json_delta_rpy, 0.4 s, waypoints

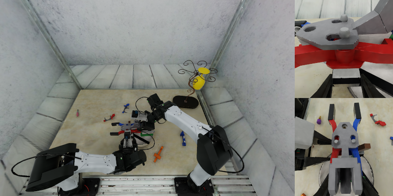R 276 -15 162, -5 67 -74, 100 3 -4, 44. L 236 53 88, 94 6 -34, 6 -100 -1, 42. Camera -55 -55 792, 66 -1 -75, -1 -100 0

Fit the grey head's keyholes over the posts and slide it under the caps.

{"right": {"position": {"x": -0.1, "y": 1.7, "z": 5.6}, "rotation": {"roll": 1.3, "pitch": -0.5, "yaw": 0.2}}, "left": {"position": {"x": -0.3, "y": 0.0, "z": 0.1}, "rotation": {"roll": 0.1, "pitch": 0.0, "yaw": 0.0}, "grip": 0.00}}
